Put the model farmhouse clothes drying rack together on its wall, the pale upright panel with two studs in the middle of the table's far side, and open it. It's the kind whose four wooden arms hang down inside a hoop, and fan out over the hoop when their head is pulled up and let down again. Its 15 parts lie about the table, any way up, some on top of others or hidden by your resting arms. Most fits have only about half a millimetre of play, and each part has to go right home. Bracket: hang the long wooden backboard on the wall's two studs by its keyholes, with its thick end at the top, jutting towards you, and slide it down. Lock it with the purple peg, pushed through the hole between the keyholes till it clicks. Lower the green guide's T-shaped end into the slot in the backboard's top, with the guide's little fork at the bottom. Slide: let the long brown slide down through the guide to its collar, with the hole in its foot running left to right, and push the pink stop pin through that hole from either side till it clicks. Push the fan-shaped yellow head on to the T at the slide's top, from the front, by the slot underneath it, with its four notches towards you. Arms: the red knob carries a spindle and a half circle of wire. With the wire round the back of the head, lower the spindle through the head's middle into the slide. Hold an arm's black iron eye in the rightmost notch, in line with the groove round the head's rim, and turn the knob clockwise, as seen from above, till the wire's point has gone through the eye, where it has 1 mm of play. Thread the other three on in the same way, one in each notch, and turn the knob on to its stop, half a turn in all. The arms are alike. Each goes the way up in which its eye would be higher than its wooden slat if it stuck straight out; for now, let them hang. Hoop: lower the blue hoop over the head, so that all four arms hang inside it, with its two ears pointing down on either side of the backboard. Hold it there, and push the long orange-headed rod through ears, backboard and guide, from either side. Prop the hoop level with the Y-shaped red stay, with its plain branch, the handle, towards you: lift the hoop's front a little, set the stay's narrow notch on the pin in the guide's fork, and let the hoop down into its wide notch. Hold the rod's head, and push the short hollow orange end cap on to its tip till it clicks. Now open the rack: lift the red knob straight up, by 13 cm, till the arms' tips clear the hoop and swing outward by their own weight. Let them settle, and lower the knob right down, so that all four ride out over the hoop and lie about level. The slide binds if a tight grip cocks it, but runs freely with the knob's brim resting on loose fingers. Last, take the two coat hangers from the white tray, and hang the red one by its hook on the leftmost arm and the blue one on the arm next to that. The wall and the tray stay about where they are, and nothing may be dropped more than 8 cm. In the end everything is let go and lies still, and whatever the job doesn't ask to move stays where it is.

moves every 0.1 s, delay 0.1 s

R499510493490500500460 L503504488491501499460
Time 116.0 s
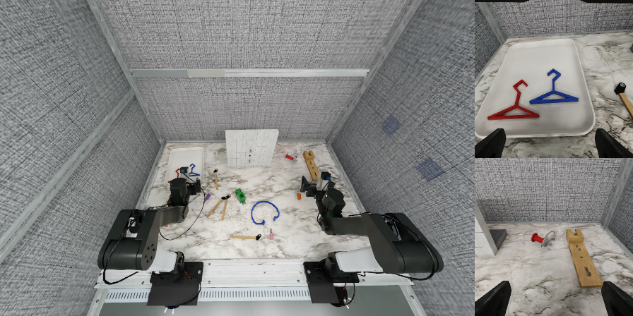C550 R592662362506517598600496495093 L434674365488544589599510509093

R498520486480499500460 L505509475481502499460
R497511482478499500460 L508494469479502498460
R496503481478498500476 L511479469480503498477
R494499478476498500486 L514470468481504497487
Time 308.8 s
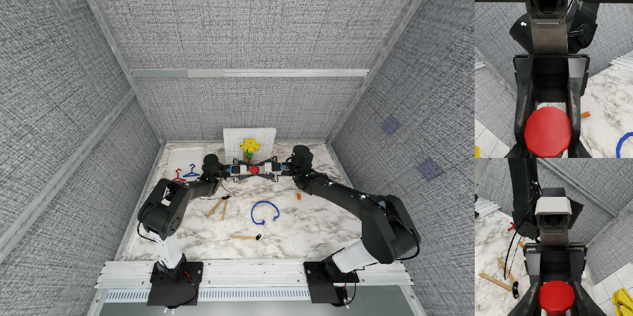C550 R512628348400509504499447585034 L520634351600494498501553415027

L500501500500501500482
L500501499500501500482
L500501499500501500482
hold
hold
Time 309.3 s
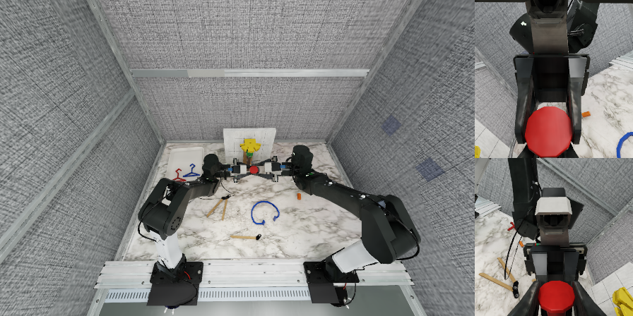C550 R512628348401509504499448585034 L520634351600494498501553415019

hold
hold
R500500499501499500514
R500500499501499500514
R500500499501499500513
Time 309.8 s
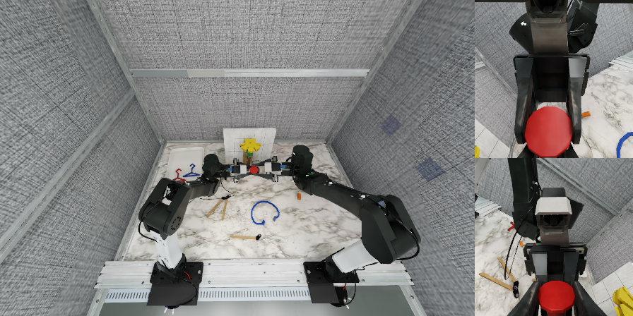C550 R512628348401509505499447585046 L520634351600494497500553415019

L499498500
L499497500
L499497500
L499497500
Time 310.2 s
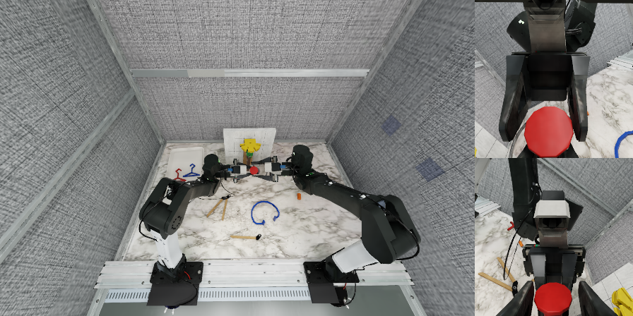C550 R512628348401509504499447585046 L520635351600494496500552415019

L499497500
L499497500
L499497500
L500498500
L500497500
L500497500
L500498500
L500498500
L500498500
L500498500
L500498500
L500498500
R509500498499499500500 L499498500
R517501495499498499500 L500498500
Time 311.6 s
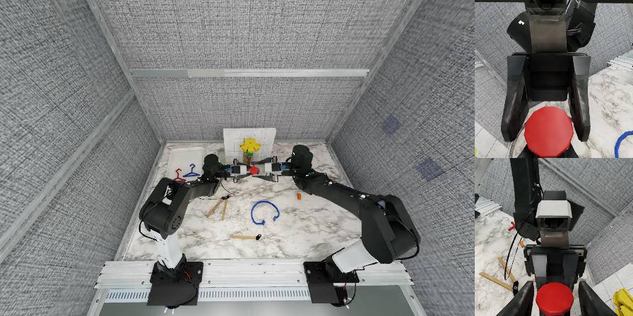C550 R512628348400509503498447585046 L520635351600494496500552415019

R527500499495501499500 L500498500
R534498503491505498500 L500498500
R538487515485514499500 L499498500
R538479525479522499500
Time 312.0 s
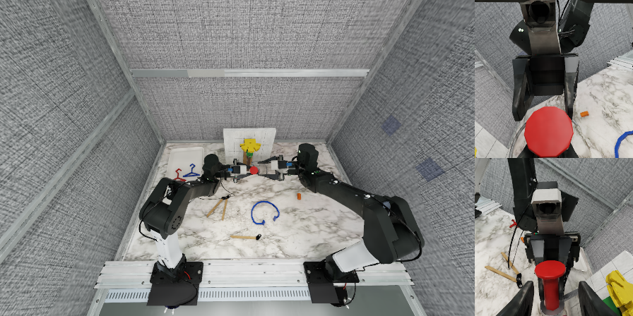C550 R520628350401511507501452588046 L520635351600494496500552415019

R538475542479530502500 L500504504495497501490
R539473557482535504500 L501510509490495503490
R538491567484539507500 L500499518482487505490
R536508573485541510500 L499487526476480506490
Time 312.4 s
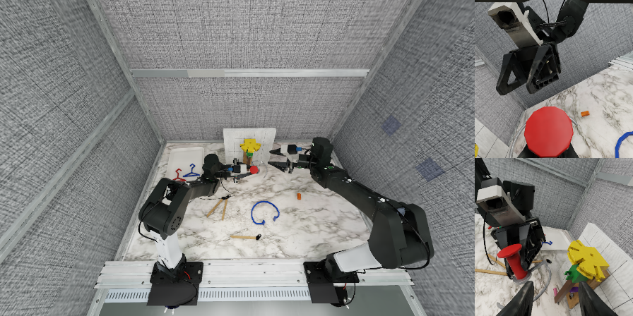C550 R532622363406513531526468591046 L520635352600495499502549413019

R525533566483539512500 L496468533472473507490
R516549558481537514500 L494458537470468507490
R508547537483528512500 L491465546467463506490
R500536522488520510500 L488478553465459505490
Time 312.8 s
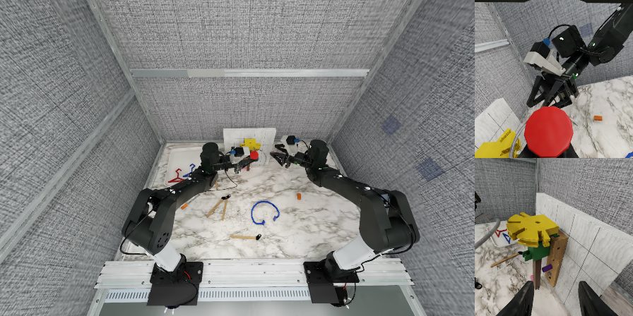C550 R539638383423518562561492579046 L518615362596500529527532409019

R500513511496512507500 L486496562464457505490
R502499506501508505500 L484506566465456504490
R503494503503505504500 L485514562470457503490
R502496501502504503500 L488526558474459504490
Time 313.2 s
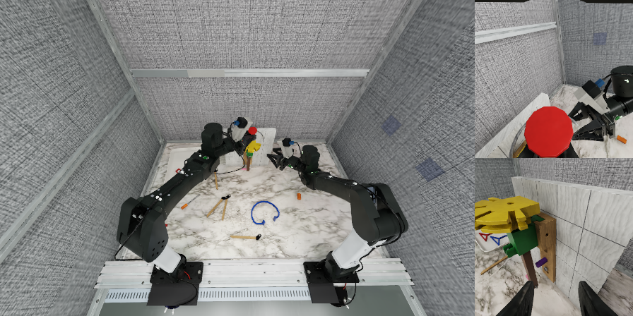C550 R538642386428518567568499574046 L515602377580509559558513420019

R501498500502503502500 L494540543478466505490
R501499499501502501500 L500543531482472505490
L502540518488481504490
R500498499 L504532512492488503490
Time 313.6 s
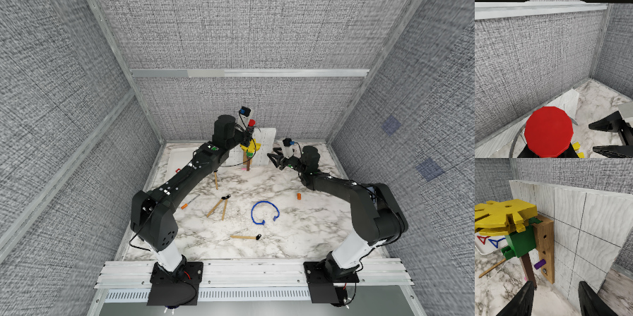C550 R539642386429517568569500572046 L515607388556524580582502442019

R500498499 L503527509495493502490
R500498499 L503526508497496501490
R500497499 L504528507497498501490
R500498499 L506531506497499501490
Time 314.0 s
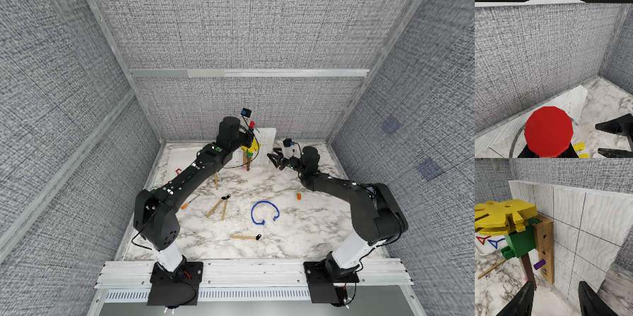C550 R539642386429516569570499572046 L513609389551525582585502447019

R500498499 L507530505497500502490
R500498499 L507526505497500501490
R500498499 L508523505
R500498499 L508522505
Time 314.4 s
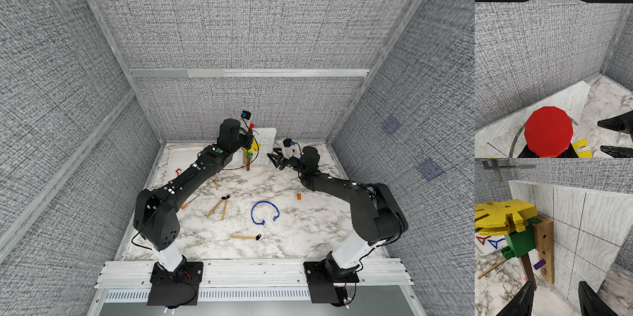C550 R539642386429516569570499572046 L513611389550526582585501448019

R500498499 L508522505
L508522505
L508523505
L507521504
L504515502
L501504501
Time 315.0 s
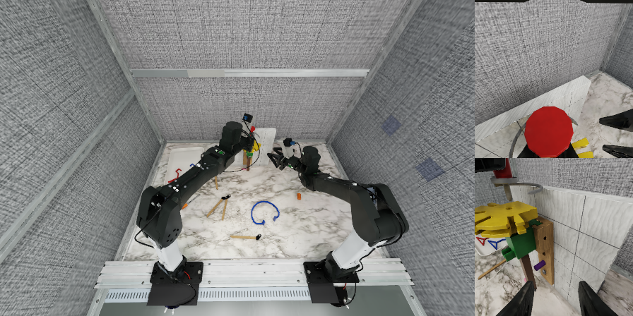C550 R539641386429516569570499572046 L515617390550529581585501447019

L500495500
L499496500
L499497500
L499497500
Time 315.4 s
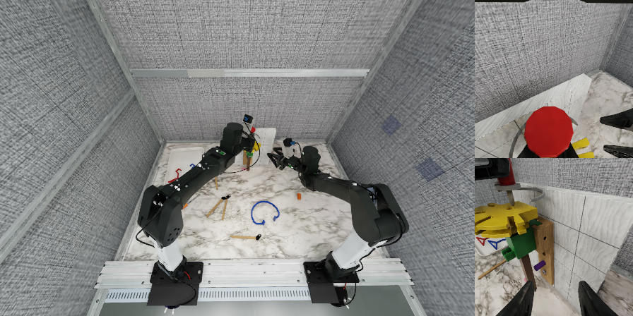C550 R539641386429516569570499572046 L515617390550529582585501447019

L499498500
L499498499
L499498500
L499498499
L499498500
L499498500
L499498500
L499498500
L500498500
L499499498501501500490
L498499497
L498500497501502500490
L498499496
L498498496
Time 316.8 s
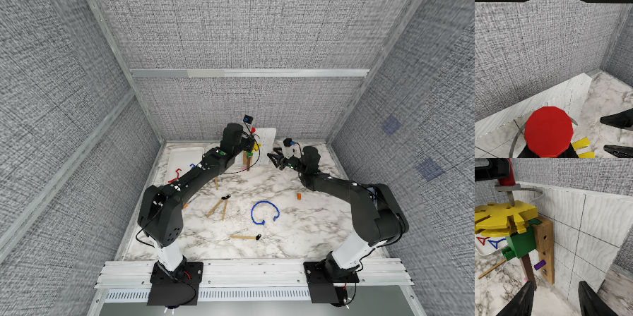C550 R539641386429516569570499572046 L515618390550529582585501447019

L498498495
L498498495
L499498495
L499498495
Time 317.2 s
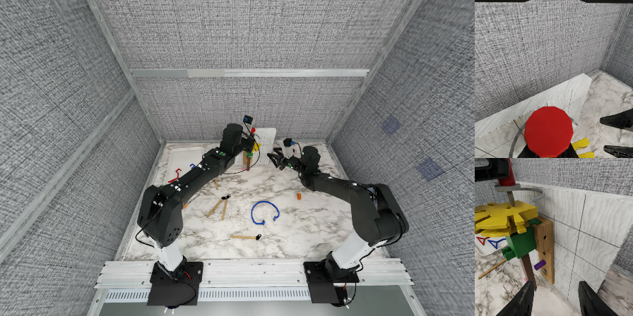C550 R539641386429516569570499572046 L515618390550528582585501447019

L498498495
L499498496
L499498498
L499498499
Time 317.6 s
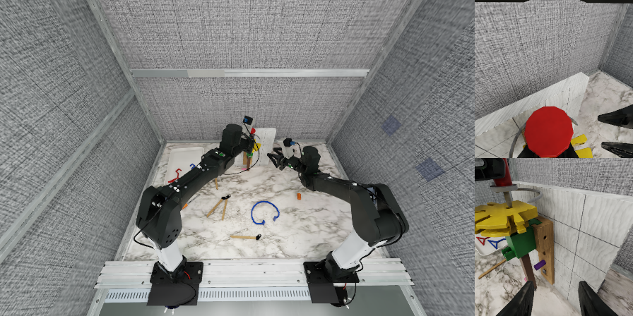C550 R539641386429516569570499572046 L515618389552528581584501446019

L498499500
hold
hold
hold
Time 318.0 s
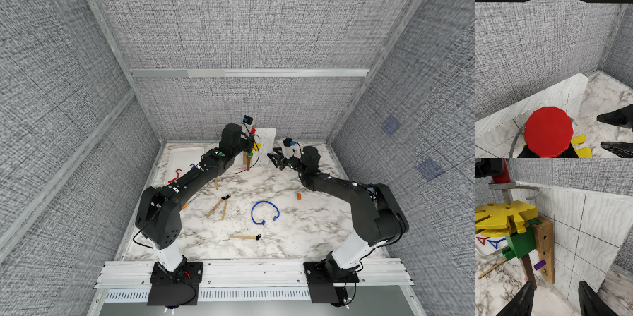C550 R539641386429516569570499572046 L515617389552528581584501446019

hold
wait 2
L500502500500501500490
L500502500500502500490
hold
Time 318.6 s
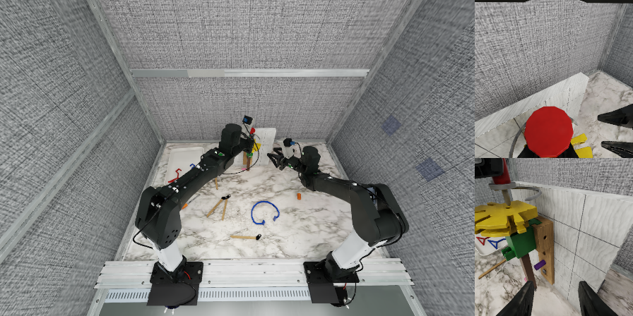C550 R539641386429516569570499572046 L515618389552528581584501445019

hold
L501499500
hold
hold
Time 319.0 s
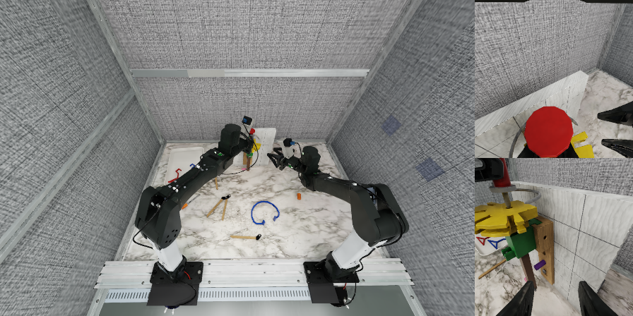C550 R539641386429516569570499572046 L515618389553529580583501444019

hold
L500499501
hold
L500500501
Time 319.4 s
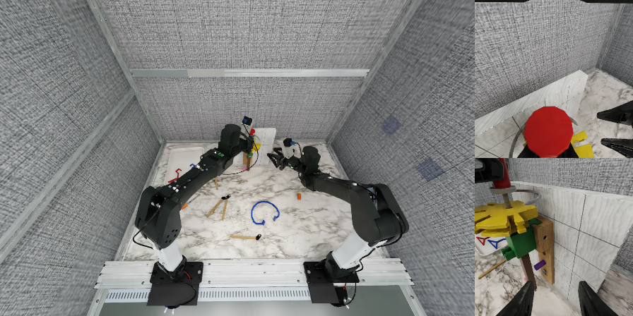C550 R539641386429516569570499572046 L515618389553528580583501444019

hold
L500502500
L500503500
L500504500
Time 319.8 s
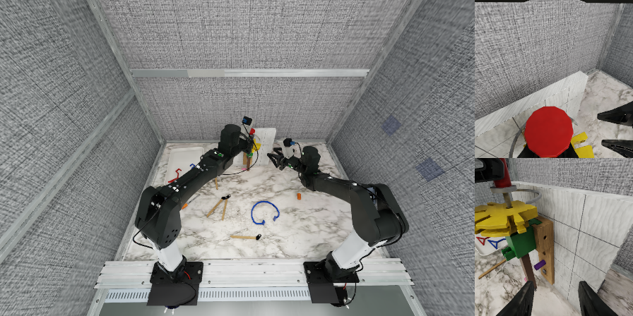C550 R539641386429516569570499572046 L515618389553528580583501444019

hold
hold
hold
L500504500
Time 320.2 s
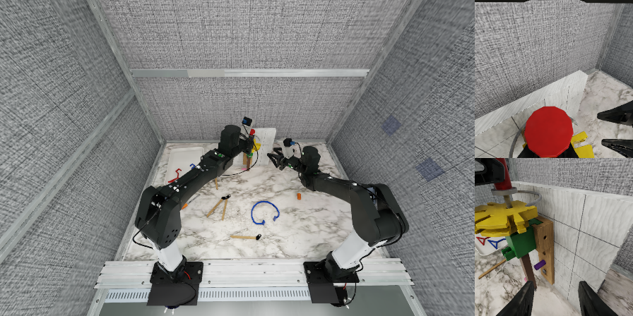C550 R539641386429516569570499572046 L515619389554527580583501444019

L500507500
L500510500
L500513500
L500514501
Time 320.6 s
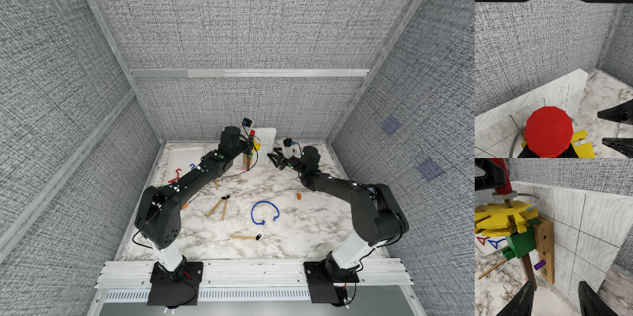C550 R539641386429516569570499572046 L515620388554527580583501444019

L500513501
L500510501
L500507501
L500505501
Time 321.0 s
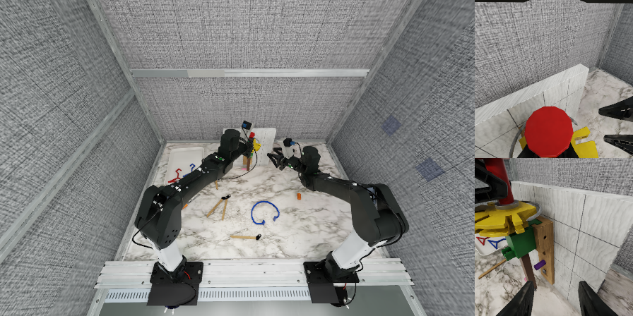C550 R539641386429516569570499572046 L515623388554527580583501444019

L500505501
L500505501
L500505501
L500505501
L500504501
L500504501
L500504501
L500504501
L500504501
L500504501
L500505501499501500490
L500505500
L499505500
L499506501499502500490
L499505500
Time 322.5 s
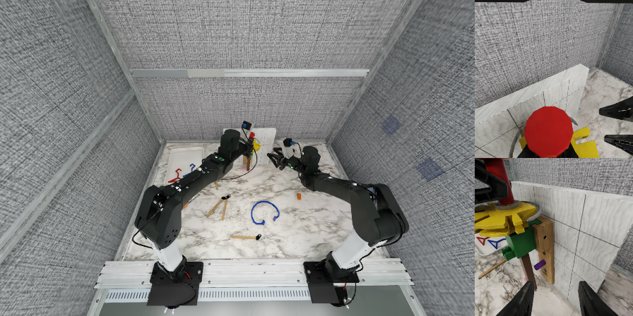C550 R539641386429516569570499572046 L515623388554526580583501444019

L499505500
L499506500
L499505500
L499505500
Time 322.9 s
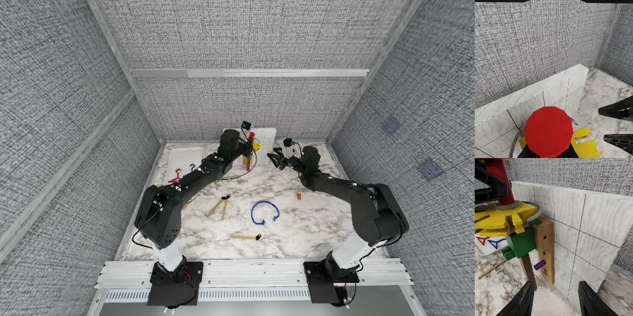C550 R539641386429516569570499572046 L515623388555526579582501443019

L500504500
L500504500
L500504500
L500504500
L500504500
L500504500
L500504500
L499504500
L500503500
L500503500
L499504500
L499505500
L499505500
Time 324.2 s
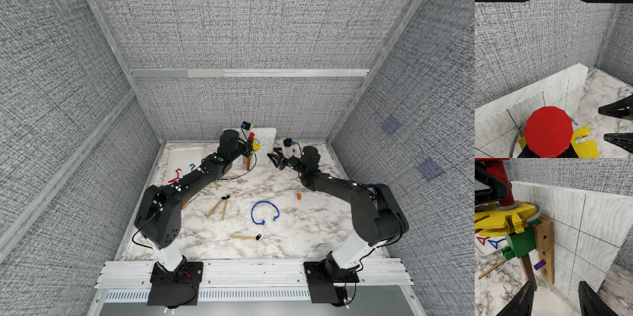C550 R539641386429516569570499572046 L515623388556526579582501442019

L499505500
L499505500
L499505500
L499505500
L499505500
L499505500
L499505499
L499505500
L499505500
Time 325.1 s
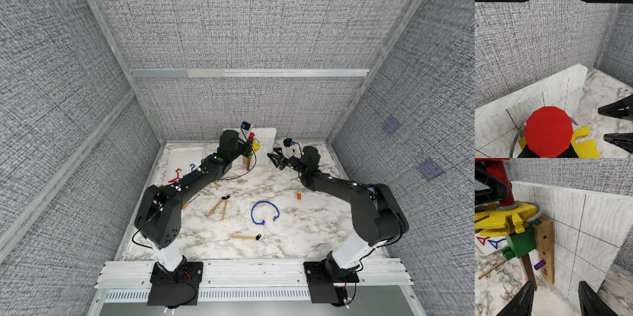C550 R539641386429516569570499572046 L515623388556525579581500442019

L500505499
L499505499
L499505499
L500505499
L500504499
L500504499
L499504499
L499504499498500501522
L499504500498500501522
L500503500498500500518
L501496501
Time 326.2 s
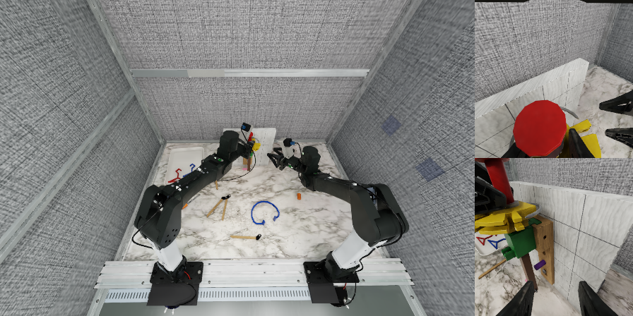C550 R539641386429516569570499572046 L514626388556528578581501442039

L501496501
L501496501
L501496501
L501496501
L501496501
L501496501
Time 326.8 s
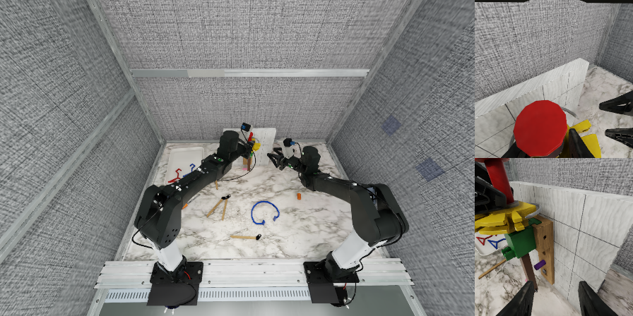C550 R539641386429516569570499572046 L514625388556528578581500442039

L501496501
L501496501
L501496501
L501496501
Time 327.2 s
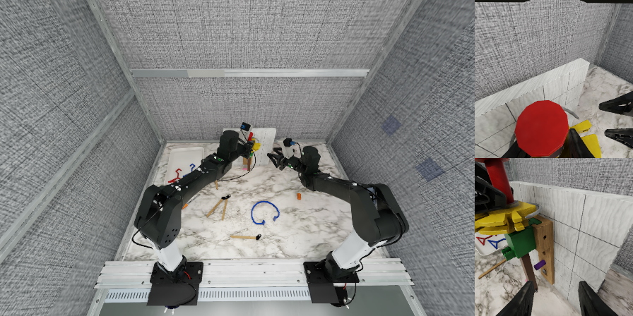C550 R539641386429516569570499572046 L514625388555528578582500442039

L501496501
L501497501
L501497500
L501497500
L501497500
L496496493
L492494486500500500500
L485499476497501503500
L478504467493501505500
L473508461487501511500
L471511459482502515500
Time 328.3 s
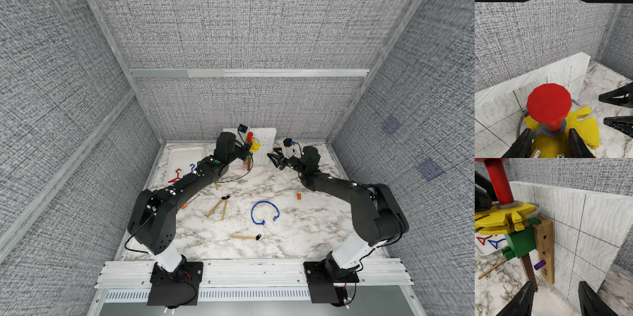C550 R539641386429516569570499572046 L510626384554533578582499443039

L468509457480502517500
L465512455478502519500
L463523451478502519500
L465521450483502516500
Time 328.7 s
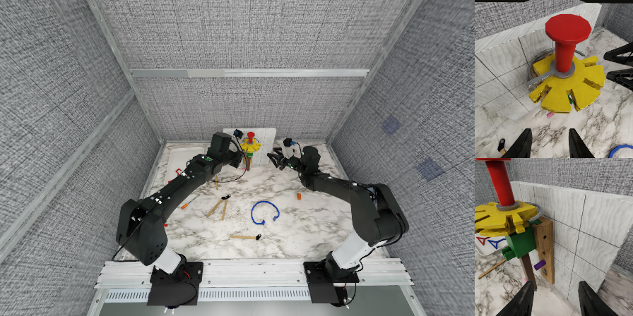C550 R539641386429516569570499572046 L500635373546559566583500444039

L467523450486502514500
L467532450486502514500
L468540452486502514500
L469544455486501514500
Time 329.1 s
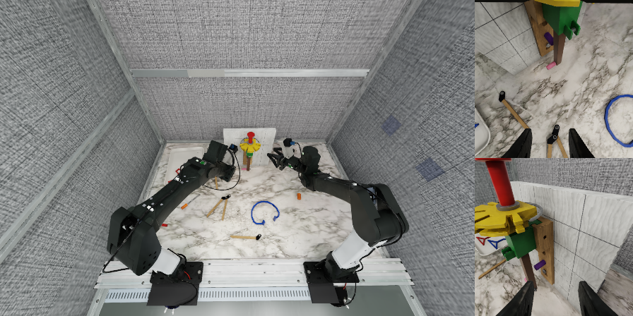C550 R539641386429516569570499572046 L488651356533582546582500443039

L472542459488503512493
L475539464490505510493
L476538472492507505495
L477538478493508502500
